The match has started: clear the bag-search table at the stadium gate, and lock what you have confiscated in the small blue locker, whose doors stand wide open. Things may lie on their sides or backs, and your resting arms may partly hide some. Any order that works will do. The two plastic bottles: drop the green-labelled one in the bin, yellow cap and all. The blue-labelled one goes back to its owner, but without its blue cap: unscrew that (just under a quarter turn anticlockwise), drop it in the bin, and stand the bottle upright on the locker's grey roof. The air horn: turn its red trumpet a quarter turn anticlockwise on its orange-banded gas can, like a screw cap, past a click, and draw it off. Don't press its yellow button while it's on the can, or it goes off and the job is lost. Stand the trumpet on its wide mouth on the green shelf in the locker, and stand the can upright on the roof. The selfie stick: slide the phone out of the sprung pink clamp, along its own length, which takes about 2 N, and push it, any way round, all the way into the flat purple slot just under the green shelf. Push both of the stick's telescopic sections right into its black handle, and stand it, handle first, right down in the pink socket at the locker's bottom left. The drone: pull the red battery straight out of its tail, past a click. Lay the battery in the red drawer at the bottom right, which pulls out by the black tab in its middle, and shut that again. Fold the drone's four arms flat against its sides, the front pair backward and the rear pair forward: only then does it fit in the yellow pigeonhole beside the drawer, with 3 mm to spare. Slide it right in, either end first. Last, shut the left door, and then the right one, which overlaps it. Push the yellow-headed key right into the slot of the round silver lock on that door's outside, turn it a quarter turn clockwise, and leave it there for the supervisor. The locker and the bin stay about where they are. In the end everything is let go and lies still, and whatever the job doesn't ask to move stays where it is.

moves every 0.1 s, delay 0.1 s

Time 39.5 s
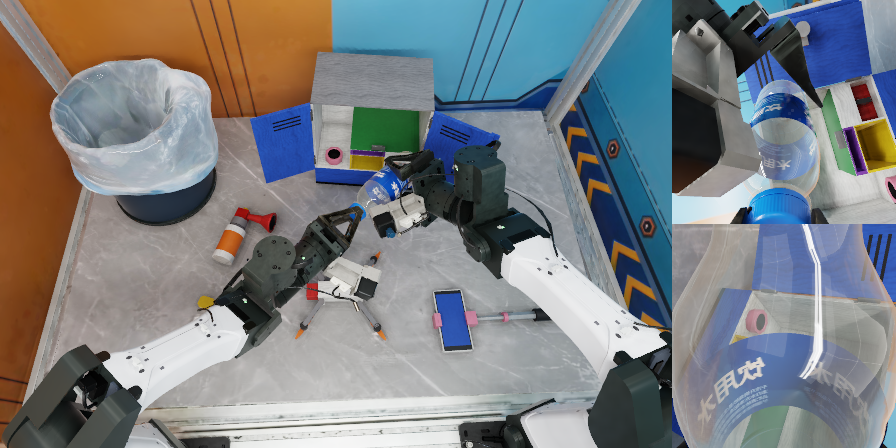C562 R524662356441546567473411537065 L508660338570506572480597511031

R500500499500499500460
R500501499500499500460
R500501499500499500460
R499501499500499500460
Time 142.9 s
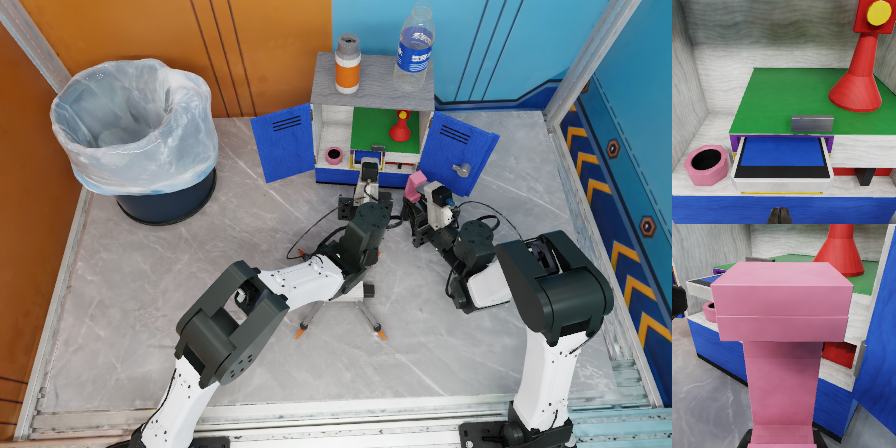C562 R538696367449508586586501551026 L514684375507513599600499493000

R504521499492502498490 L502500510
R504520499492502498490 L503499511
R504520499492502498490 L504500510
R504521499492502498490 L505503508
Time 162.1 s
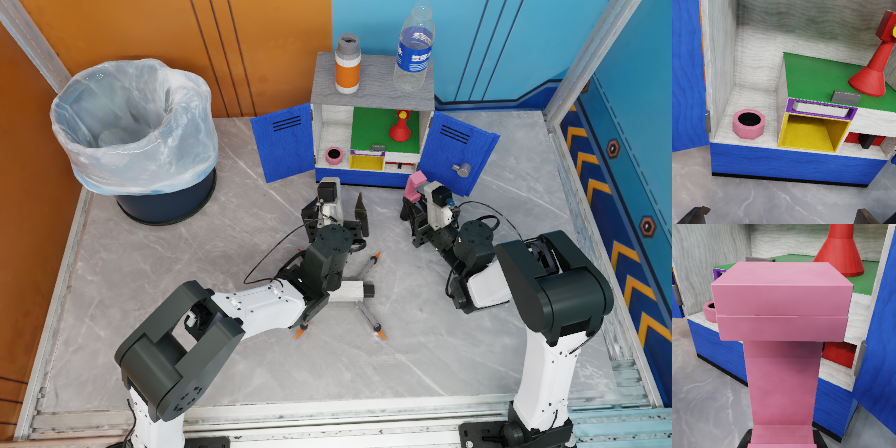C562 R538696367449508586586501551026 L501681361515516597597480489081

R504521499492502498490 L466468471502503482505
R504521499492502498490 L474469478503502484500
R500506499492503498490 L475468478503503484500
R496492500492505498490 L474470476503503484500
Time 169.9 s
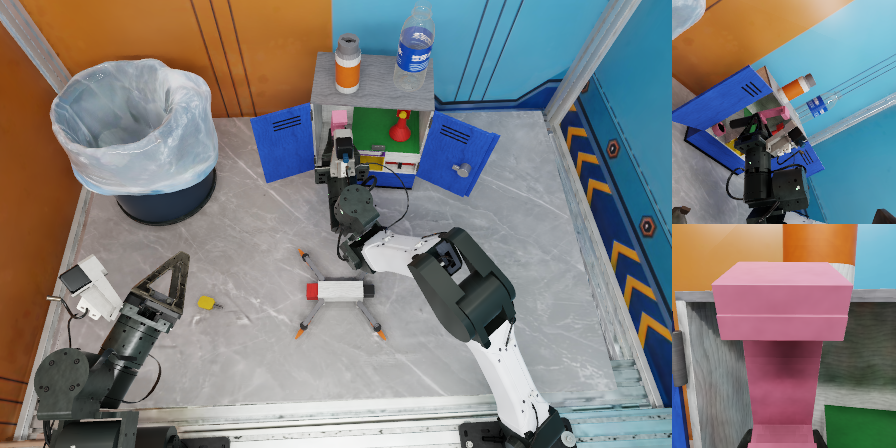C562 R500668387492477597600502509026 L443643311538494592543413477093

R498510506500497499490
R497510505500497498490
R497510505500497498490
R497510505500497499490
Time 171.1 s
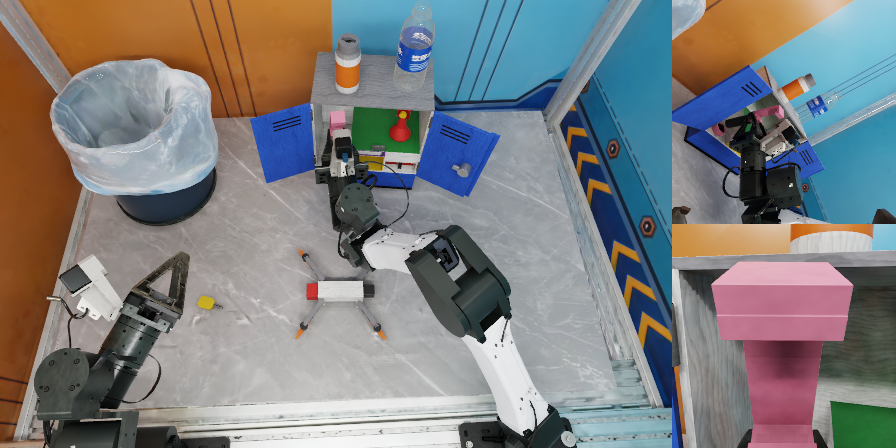C562 R499671389489477597599500512026 L443643311538494592543413477093

hold
R500501500
R500504500
R500507500
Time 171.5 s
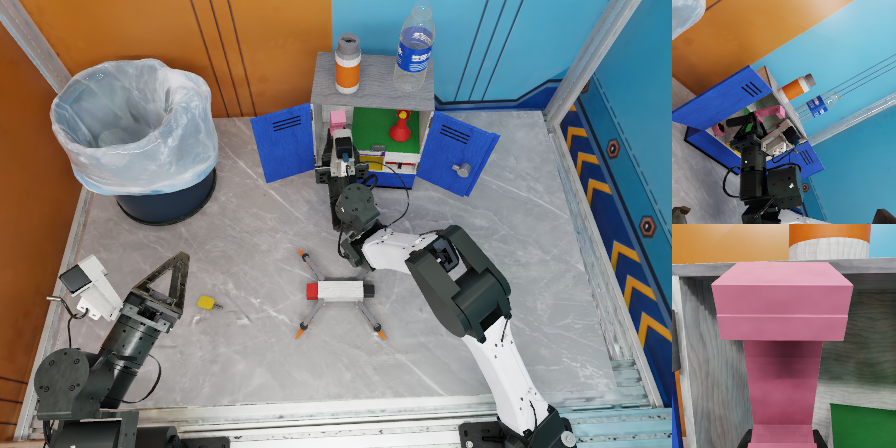C562 R499670389489476596599501512026 L443643311538494592543413477093

R500510500
R500511500
R500511500
R500510500
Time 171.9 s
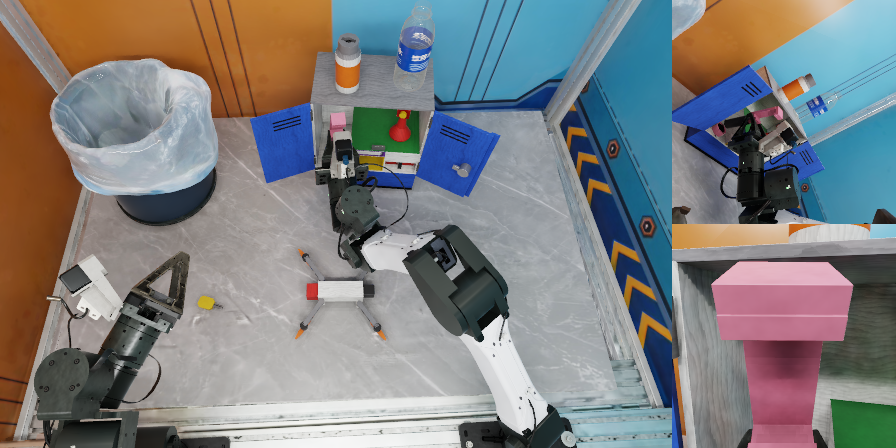C562 R499672389489476596599501512026 L443643311538494592543413477093

R500510500
R500511500
R500511499
R500510499
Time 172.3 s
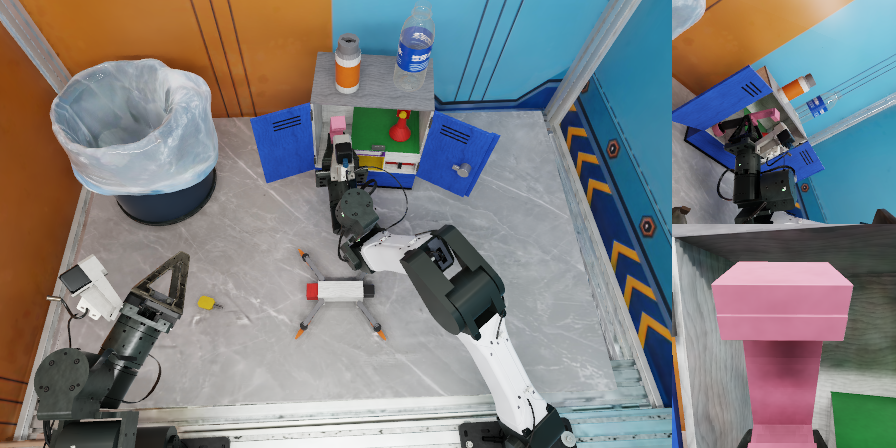C562 R499674389489476596599501512026 L443643311538494592543413477093

R500510499
R500510500
R500511500
R500512500
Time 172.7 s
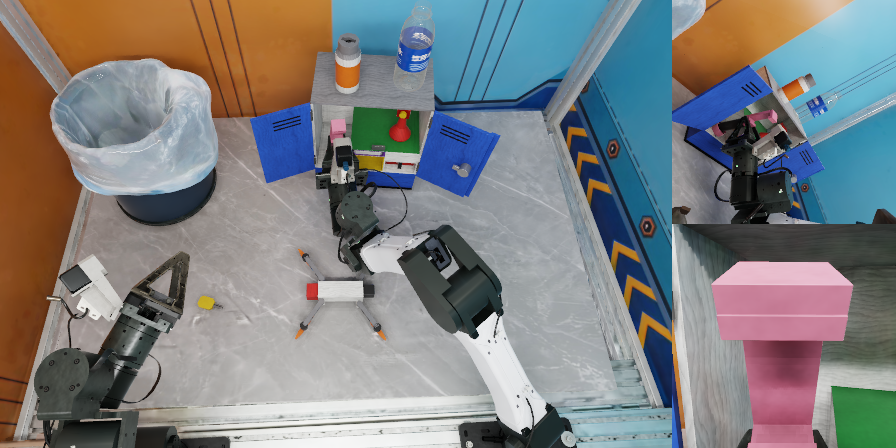C562 R499676389489475596599501512026 L443643311538494592543413477093

R500514500
R500515500
R500517500497500498490
R500519501497500498490
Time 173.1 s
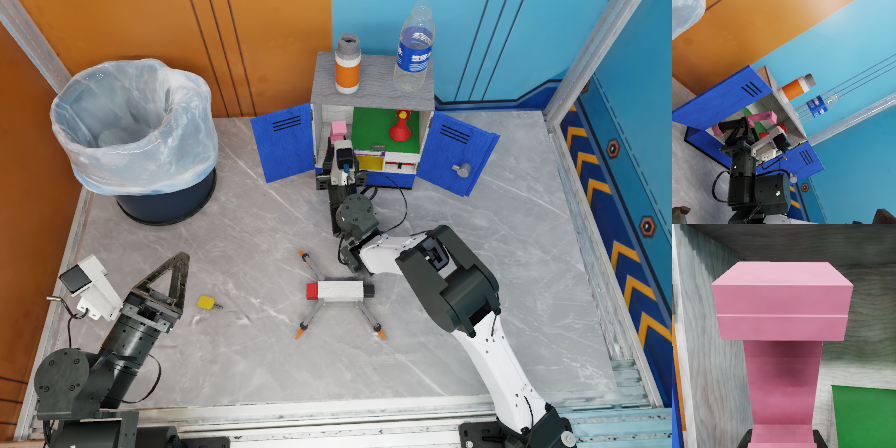C562 R499676389489473596599502512026 L443643311538494592543413477093

R499521501496500497490
R499521501496501497490
R499520501495501497490
R499520502495501497490
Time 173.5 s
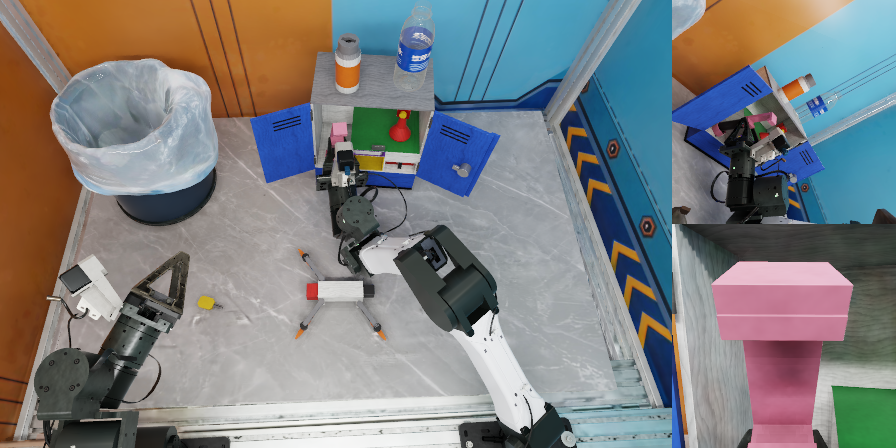C562 R499677389489472595599503512026 L443643311538494592543413477093

R500520502494501496490
R500520502494501496490
R500520501494501496490
R500520501494501496490
R500520501494501496490
R499519502495500496490
R500500500500500500490
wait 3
R498501498498500499490
R497503495497500498490
R498503496497500498490
R499504495496500497490
R499505495494500497490
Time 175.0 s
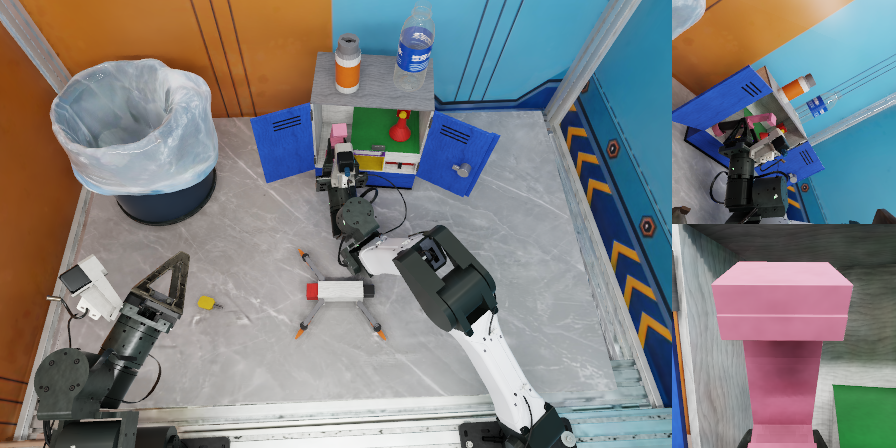C562 R499677388489471595599504513026 L443643311538494592543413477093

R500505498491501496490
R501503502490501497490
R500500500500500500490
R500500500500500500490
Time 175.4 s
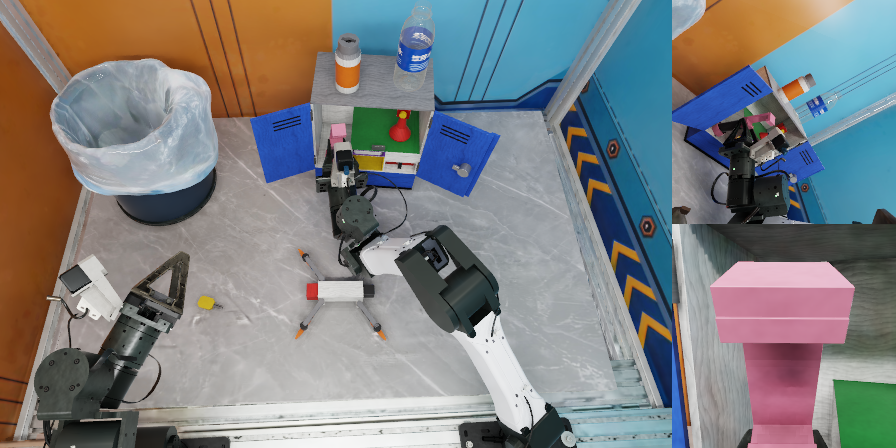C562 R499678388488475596599502513026 L443643311538494592543413477093

hold
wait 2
R500498502497500499490
R501496504493500499490
R501494505491501498490
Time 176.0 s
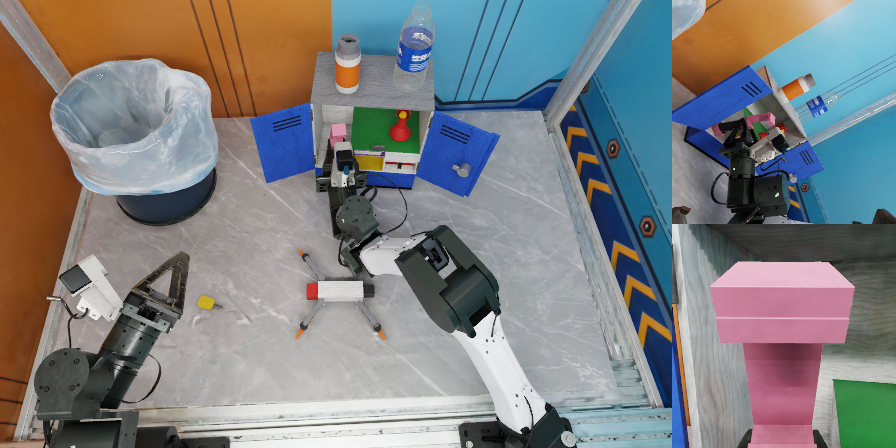C562 R499678388488475596599502513026 L443643311538494592543413477093

R500493506488501498490
R500491506486500498490
R501490506487501499490
R501488502492501499490
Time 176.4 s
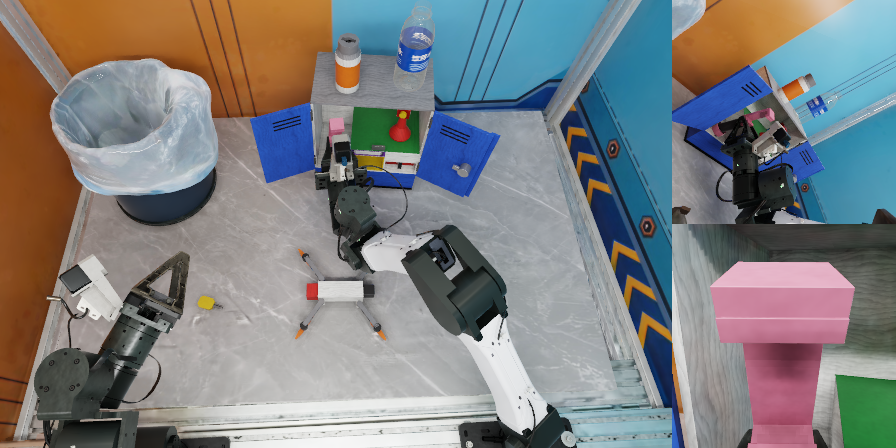C562 R499677390488484598599501513026 L443643311538494592543413477093

R500486497497501500490
R501483494
R501481492503501501490
R502480489506501501490
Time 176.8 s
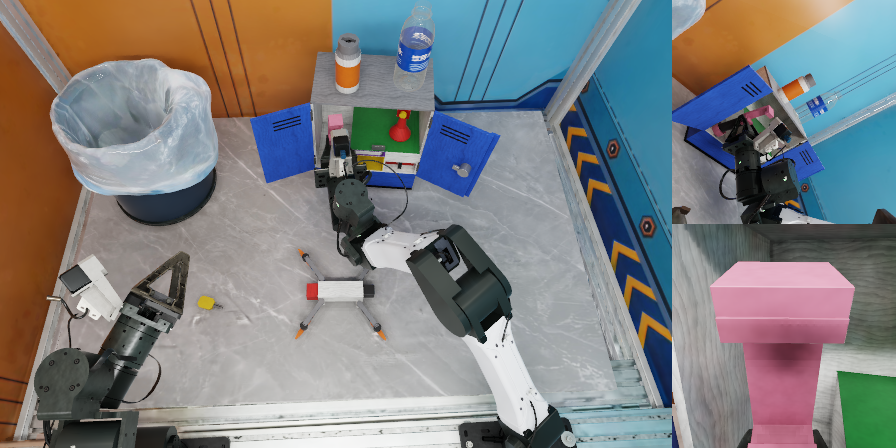C562 R498677391487488599599500513026 L443643311538494592543413477093

R502479488508501501490
R500500500500500500490
R500500500500500500490
hold
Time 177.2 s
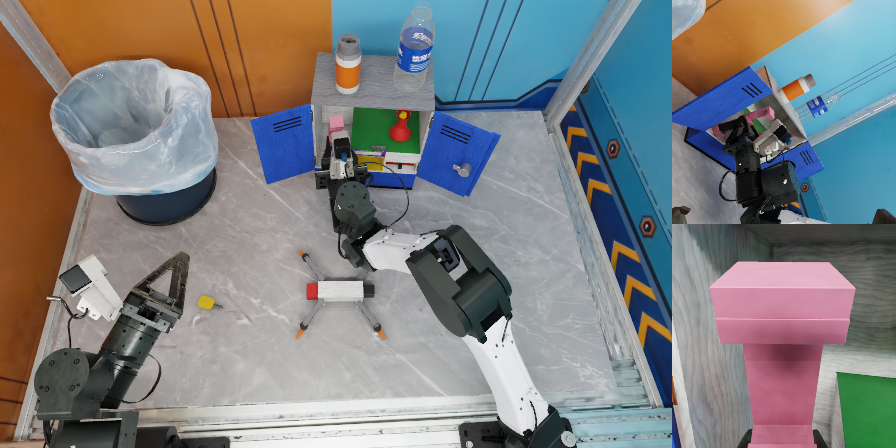C562 R499677390487487598599500513026 L443643311538494592543413477093

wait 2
R500497498
R500494496502500500490
R500493495
R501491493503501501490
R501488492504501501490
R500500500500500500490
hold
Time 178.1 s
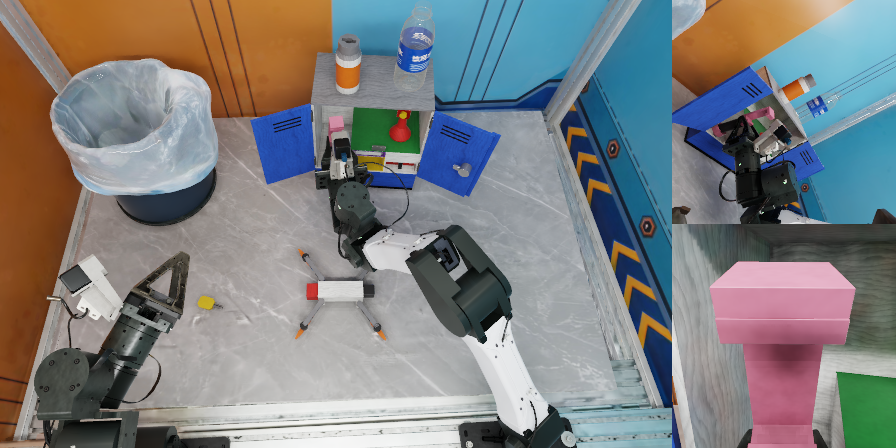C562 R499677390487487598599500513026 L443643311538494592543413477093

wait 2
R500502500501500500490
R501504501502500500490
R501506502503501501490
R500500500500500500490
R500500500500500500490
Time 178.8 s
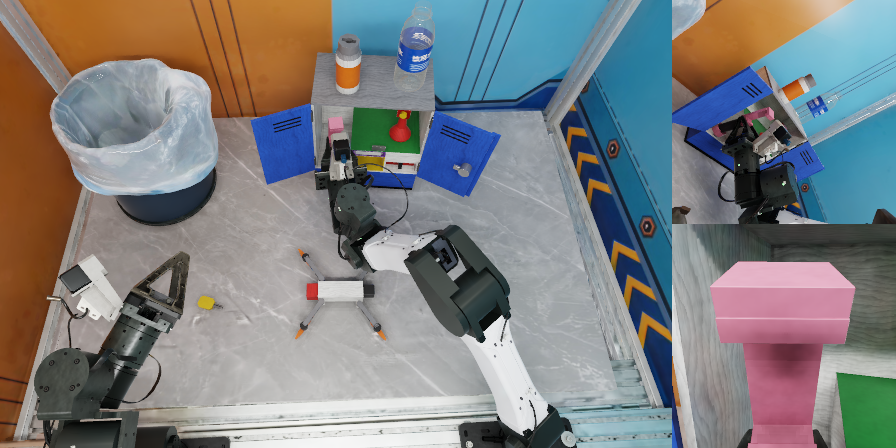C562 R499678390487485598599500513026 L443643311538494592543413477093

R501500500
hold
R503501500501501500490
R504503500503501501490
R505505500505501502490
R506506500506502502490
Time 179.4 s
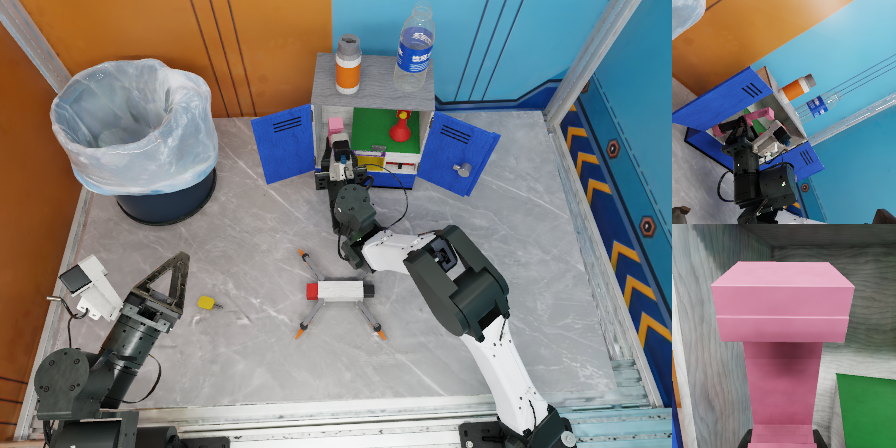C562 R499678390487484598599500513026 L443643311538494592543413477093

R505506502502501502490
R504506505496501501490
R504507507492501500490
R503507510489501500490
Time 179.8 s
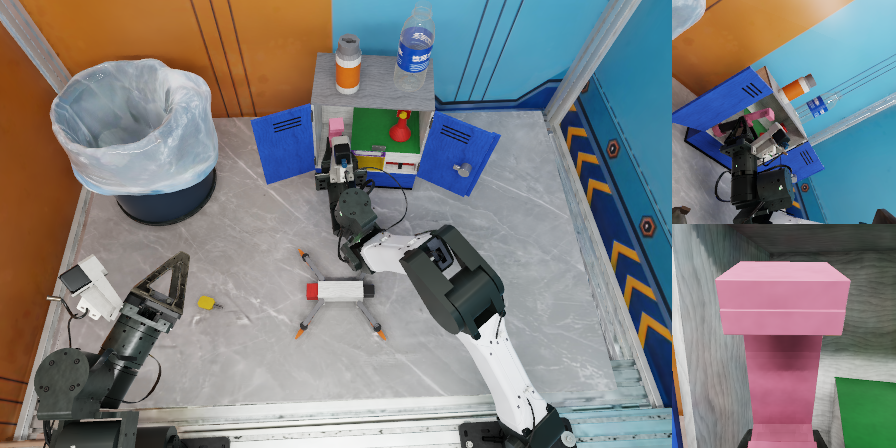C562 R499678390488480597599500513025 L443643311538494592543413477093

R500500500500500500490
R500500500500500500490
hold
hold
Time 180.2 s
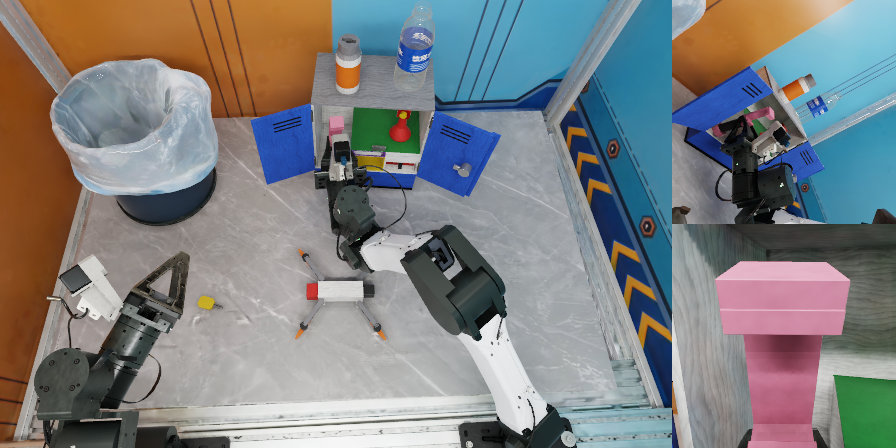C562 R499677390489483598599501511025 L443643311538494592543413477093

hold
R501498502498499500490
R501497505496499500490
R502496506494499500490
R502495508491499500490
R502493510489499499490
R502492509489499500490
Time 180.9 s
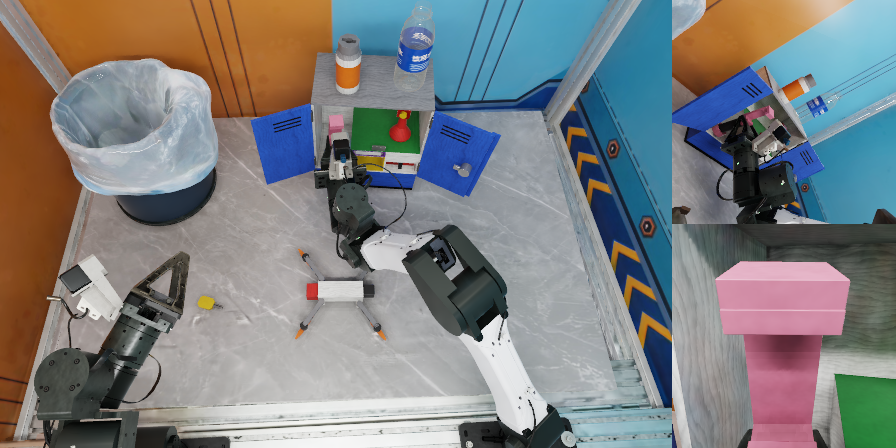C562 R499678391489486598599501511025 L443643311538494592543413477093

R502490505494499501490
R502487500500499502490
R501484497505499502490
R501483497505499502490
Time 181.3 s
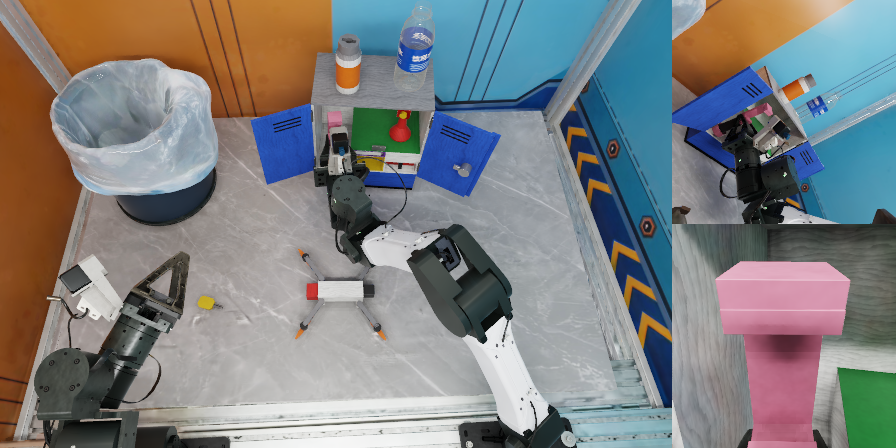C562 R498678392488492599599500512025 L443643311538494592543413477093

R501482494508499502490
R502480492510499503490
R501479491511499503490
R500500500500500500490
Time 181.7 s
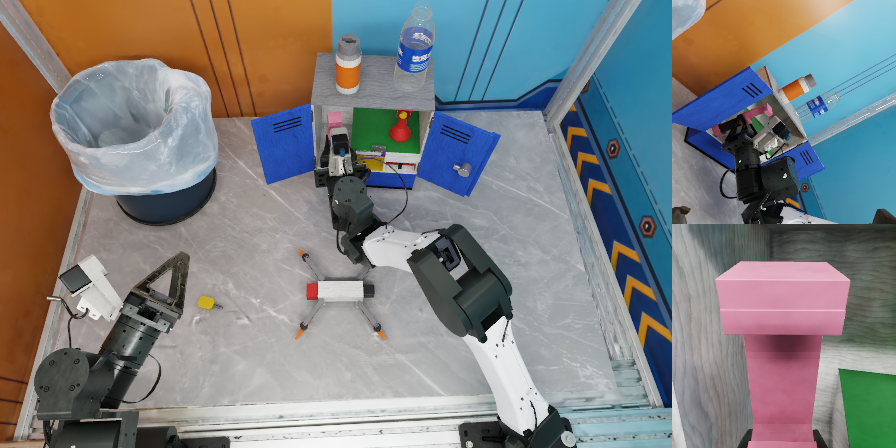C562 R498678392487490599599499513026 L443643311538494592543413477093

R500500500
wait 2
R500497498501500500490
R500495496502500500490
R499493494503500501490
R500491493504500501490
R500489491506500501490
R500488490506501502490
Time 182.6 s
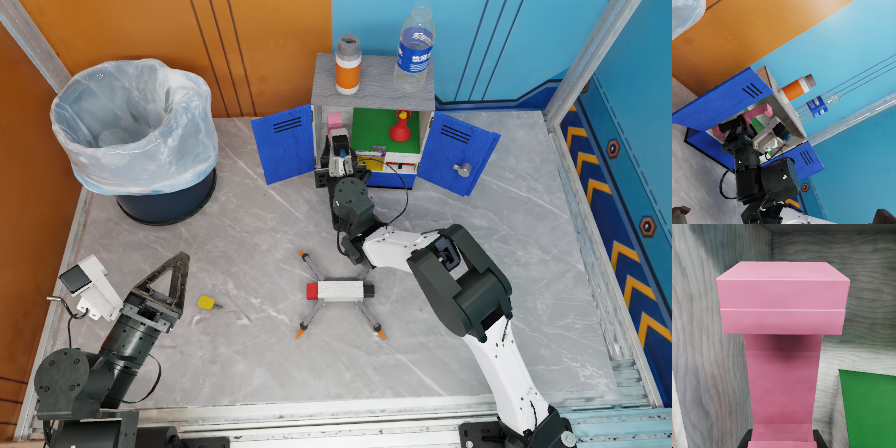C562 R498678391486490599599499514026 L443643311538494592543413477093

R500500500500500500490
R500500500
R500499501
hold
R500501501502500500490
R500504501505500501490
R500506501507501502490
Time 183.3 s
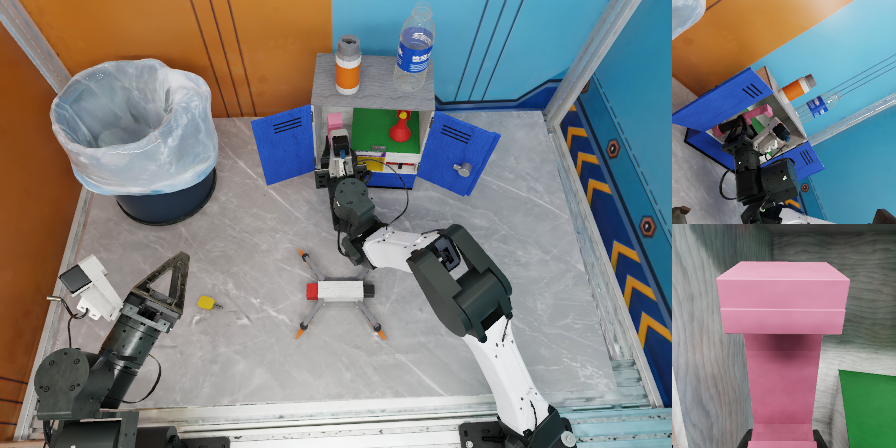C562 R498678391486489598599499514026 L443643311538494592543413477093

R500500500500500500490
R500500500500500500490
R501500500
hold
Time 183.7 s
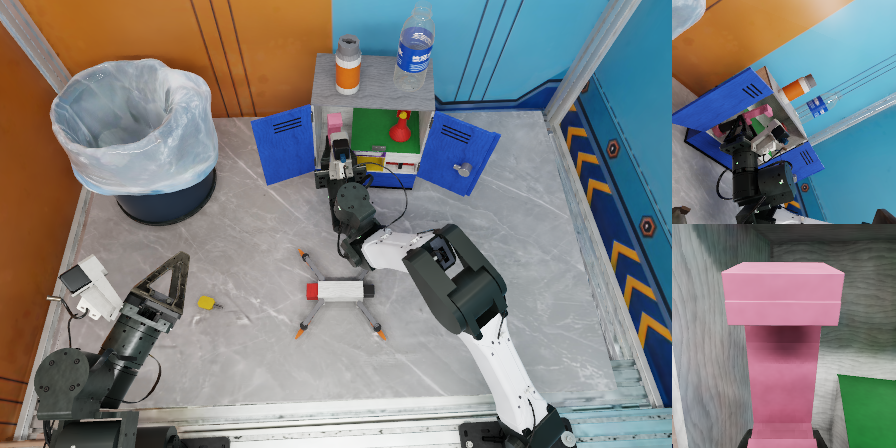C562 R498678391487484598599499513025 L443643311538494592543413477093

R500498500
R500497500
R500497501
R500496501
R500495502
R500494501
R500493501
R500492501
R500491501
R500490501
R499492498500499500490
R498493496502499501490
R498494495504500501490
R499495495506500502490
R501496494508500503490
R500500500500500500490
R500500500500500500490
hold
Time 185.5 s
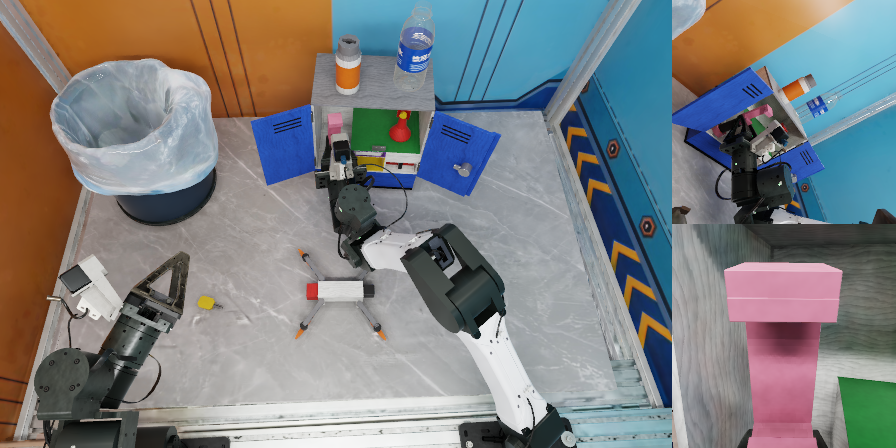C562 R498678391486482597599499514026 L443643311538494592543413477093

hold
R501499502497501500490
R501497504495501500490
R502496506494501500490
R500500500500500500490
R500500500500500500490
hold
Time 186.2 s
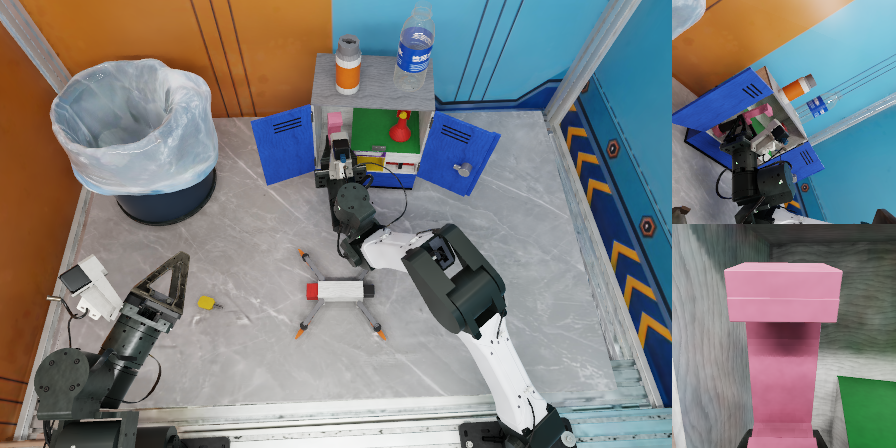C562 R498678391487484598599500513026 L443643311538494592543413477093

hold
R500497497502499500490
R500495495503499501490
R500493494504499501490
R500500500500500500490
R500500500
hold
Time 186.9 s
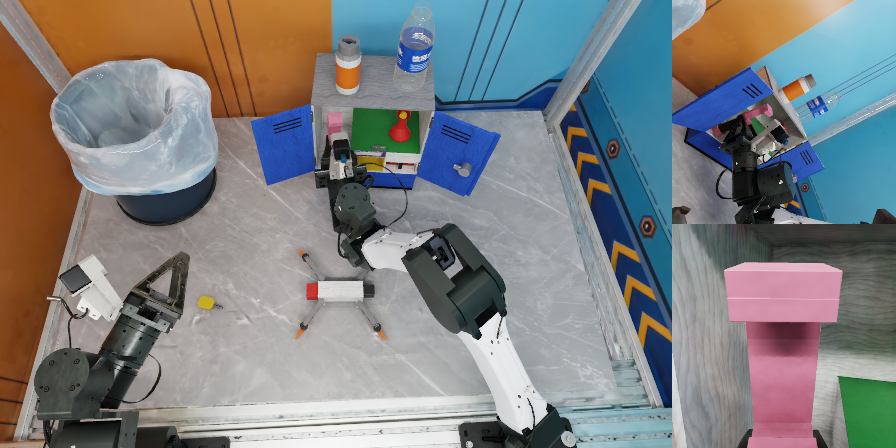C562 R498678391486483598599500514026 L443643311538494592543413477093

hold
R501501500502500500490
R502503500504500501490
R504505500506500501490
R500500500500500500490
R500500500500500500490
R500500501
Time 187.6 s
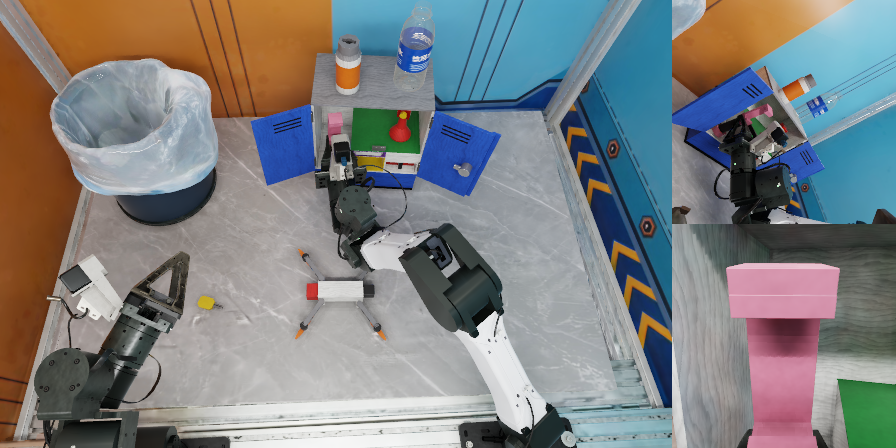C562 R498678391487480597599500514026 L443643311538494592543413477093

R501499502
R500498502
R500498502
R501500501502500500490
R503501499504500500490
R505502498507500501490
R506503497509501501490
R508504496510501502490
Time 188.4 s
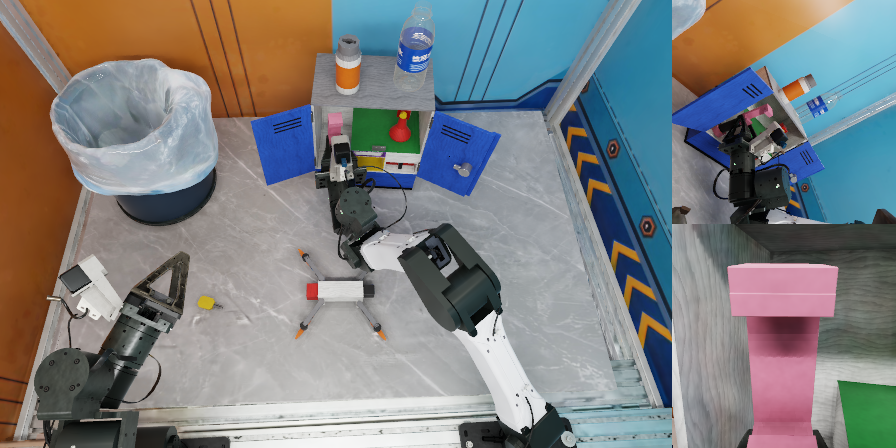C562 R498678391486477596599500514026 L443643311538494592543413477093

R509505495511501502490
R500500500500500500490
R500500500500500500490
hold
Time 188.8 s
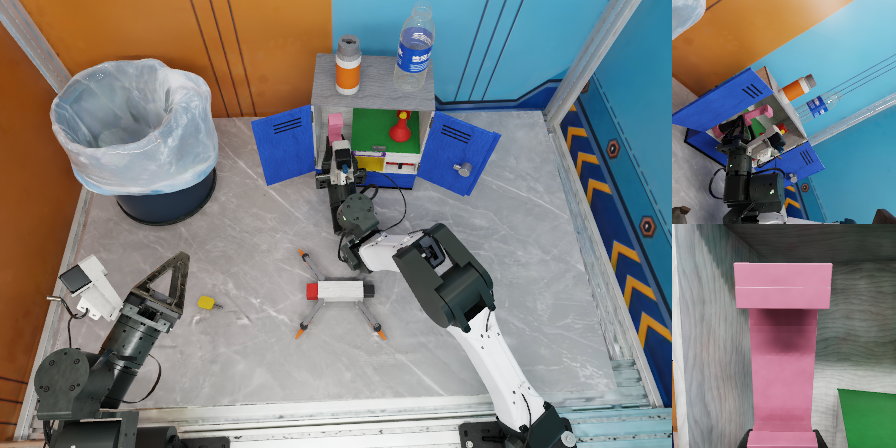C562 R498678391486471595599500514026 L443643311538494592543413477093

R502501501
R502501503496501500490
R502501506493501500490
R502501508490500500490
R502501510488500500490
R500500500500500500490
R500500500500500500490
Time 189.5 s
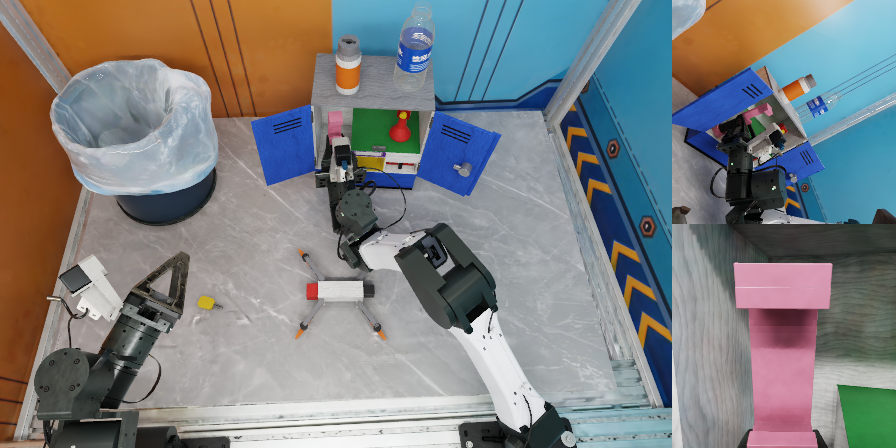C562 R498678392487475596599501514026 L443643311538494592543413477093

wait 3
R499499502498499500490
R499499504496499500490
R500499506494499499490
R500499508492499499490
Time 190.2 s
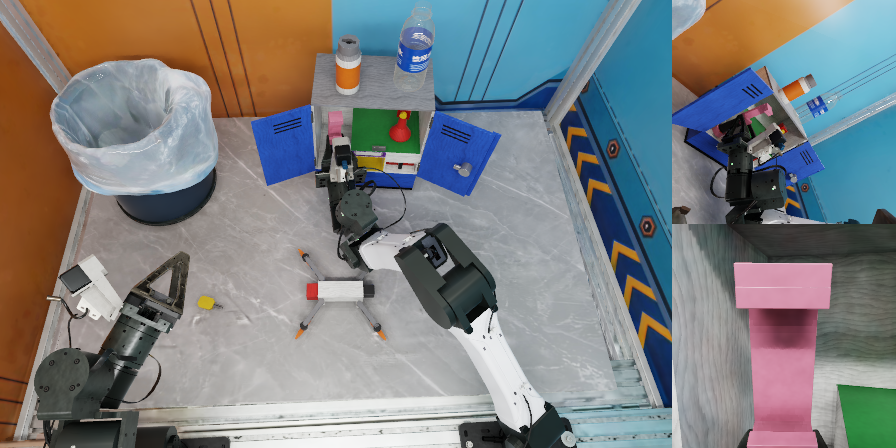C562 R499678392487475596599501514026 L443643311538494592543413477093

R500500511488499499490
R501501514484499499490
R501504512486499499490
R501507510489499499490
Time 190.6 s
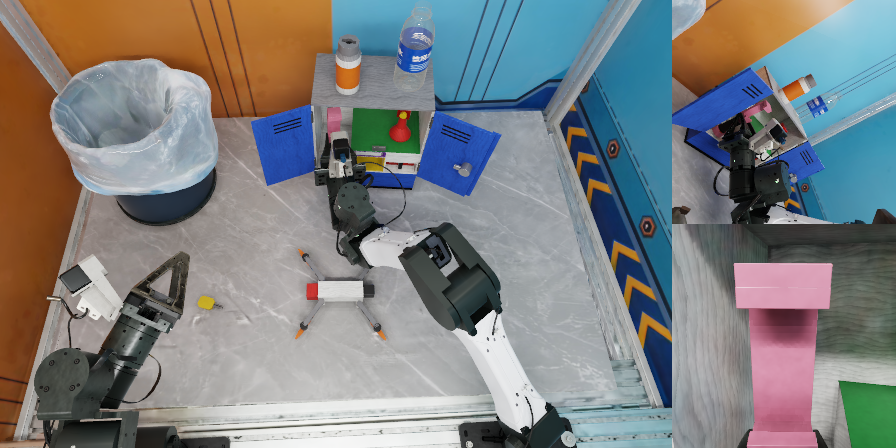C562 R498678393487482598599500513026 L443643311538494592543413477093

R502508507492499500490
R502510506493499500490
R502513506493498499490
R502514506493498499490
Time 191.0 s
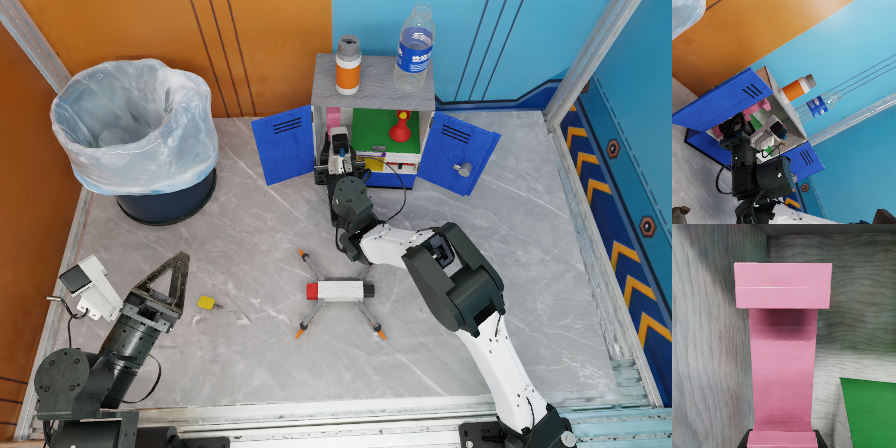C562 R498679394488486598599500513026 L443643311538494592543413477093

R502514506493498499490
R502514506493498499490
R501514505493498499490
R501514505493498498490
R502514506493498498490
R501514505493498498490
R501514505493498498490
R502514505493498498490
R499506502496499499490
R496499498500499500490
R496499498500499500518
R497499499500499500518
R499499500500499500514
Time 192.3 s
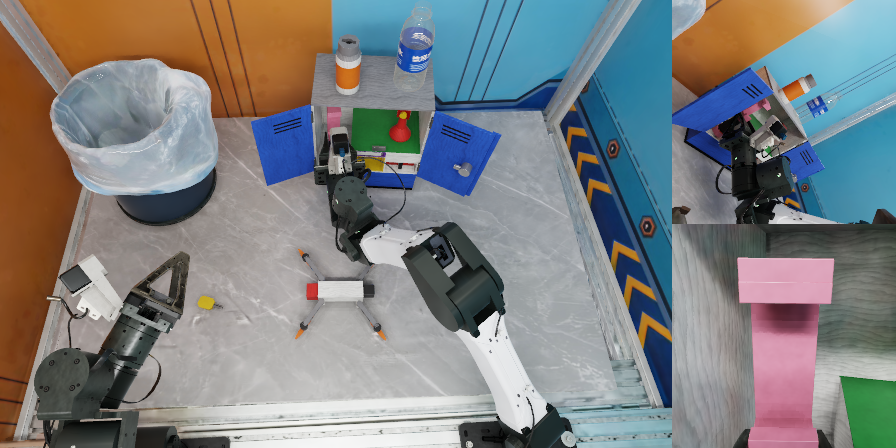C562 R497679394486487598599500514035 L443643311538494592543413477093

R502494500
R503489500503501502500
R503486500504501503500
R503486500504500503500
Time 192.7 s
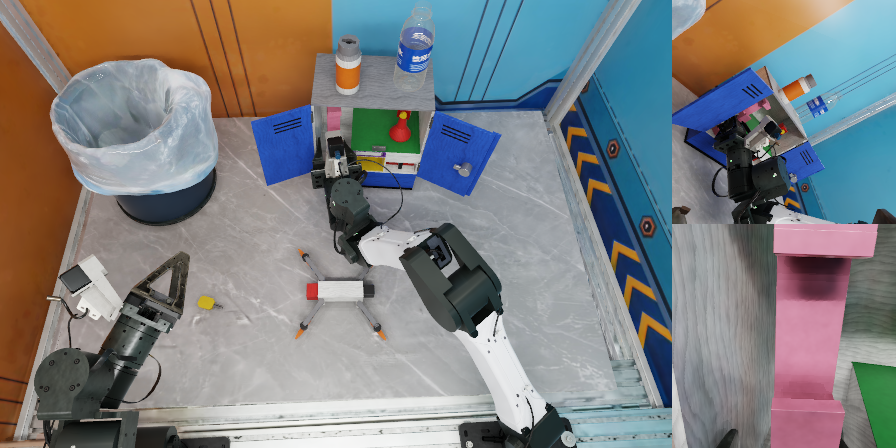C562 R496682394485490598599498515042 L443643311538494592543413477093

R503486500504501503500
R504486485504500503500
R505488470503500503500
R505488457503500502500
R503475468505501504500
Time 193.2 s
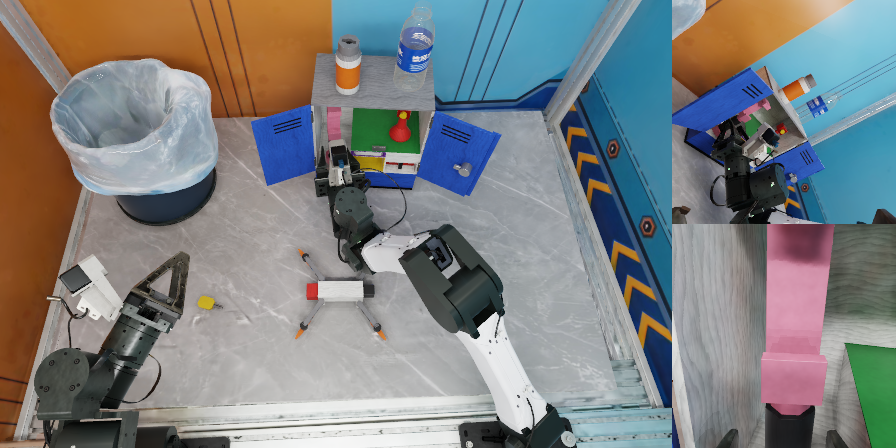C562 R499687389485492599599497515042 L443643311538494592543413477093

R498463471503497501500
R496462472499493497500
R496469470494489491500
R490477471490486488500
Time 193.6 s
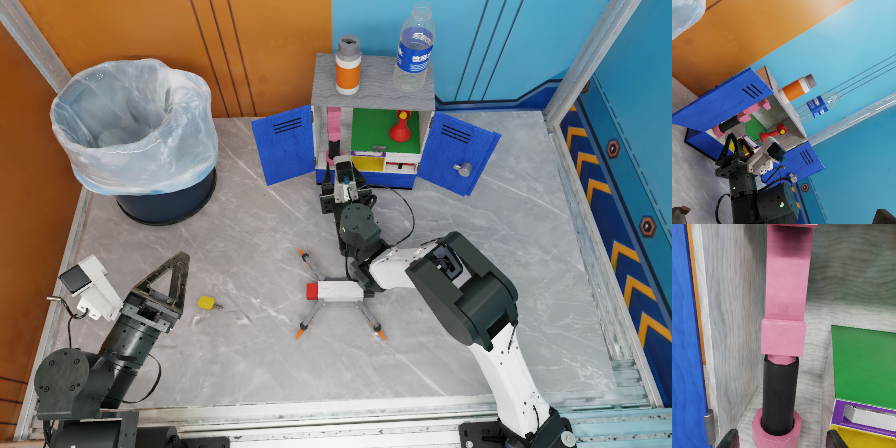C562 R501685380484495599599494516042 L443643311538494592543413477093

R485489472487484485500
R483500470484483483500
R483506469482483482500
R483508468482483482500
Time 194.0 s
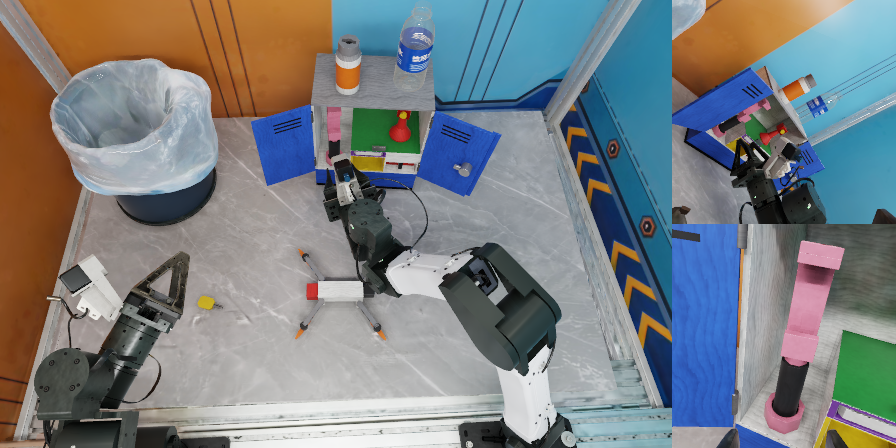C562 R500680373472508596594485529042 L443643311538494592543413477093

R484508467482483482500
R485510466482483482500
R486512465481482481500
R486512465481482481500
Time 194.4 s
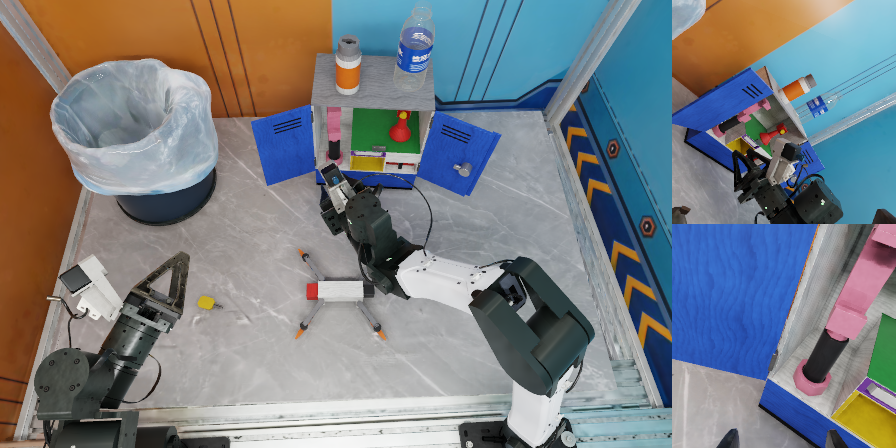C562 R498682365462529588586475545042 L443643311538494592543413477093

R486509465481483481500
R485502466482483483500
R485499465483483483500
R487499464483483483500
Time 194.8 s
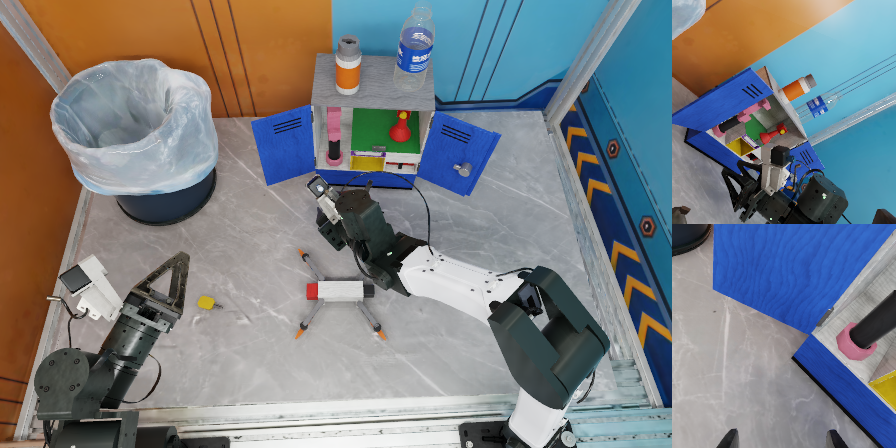C562 R495687357458551575573470561042 L443643311538494592543413477093

R489500463482483483500
R491502462482483483500
R492503461481483483500
R493506460480483482500
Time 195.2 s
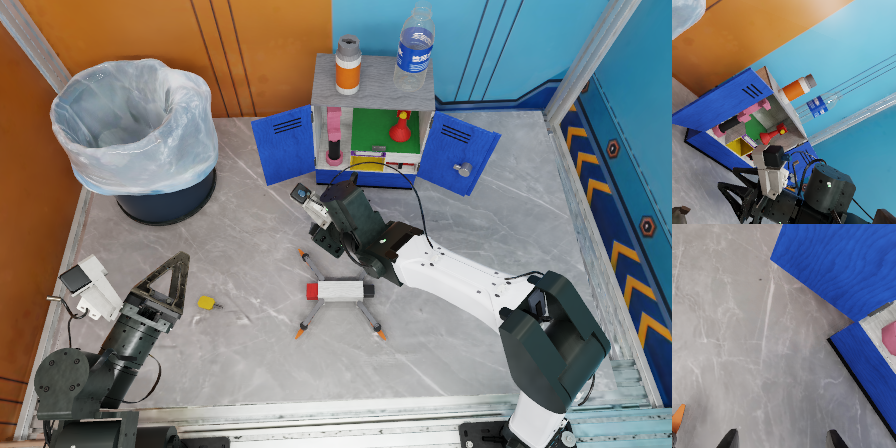C562 R492687350458568561558469575042 L443643311538494592543413477093

R493511459479483481500
R494518458478483479500
R498525456477483478500
R500524454477484478500
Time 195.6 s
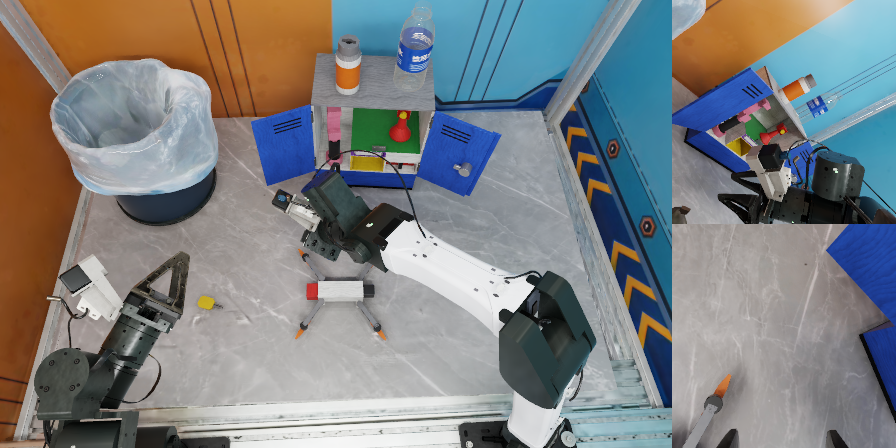C562 R488685344462581545543472586042 L443643311538494592543413477093

R501521454477484478500
R501517454477484478500
R504514462481488483500
R507514461482489484500
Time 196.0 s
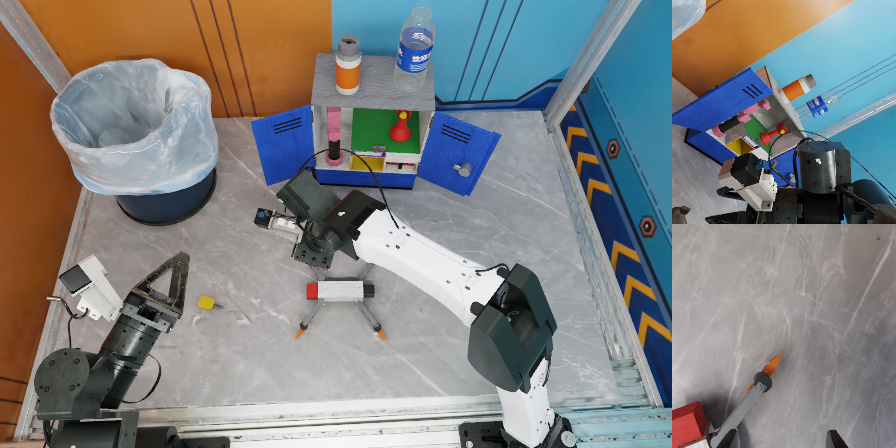C562 R484689337472592528526479594042 L443643311538494592543413477093

R510513462482489484500
R506510465483489485500
R505508470486491488500
R508508469486492489500
